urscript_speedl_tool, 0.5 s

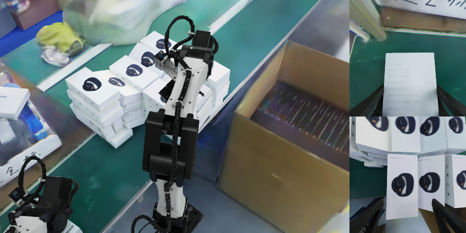R 5 700 660, -28 86 43, 67 -15 73, 93. L -362 855 322, -47 82 31, 55 0 84, 79. Camera 912, 0 78 63, 100 1 0

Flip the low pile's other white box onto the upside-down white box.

speedl(in_tool([0.000, 0.002, 0.001, 0.01, 0.00, 0.00]), a=5) # right
rq_move(0) # right
speedl(in_tool([0.001, 0.000, -0.001, 0.00, 0.00, 0.00]), a=5) # left
rq_move(71) # left
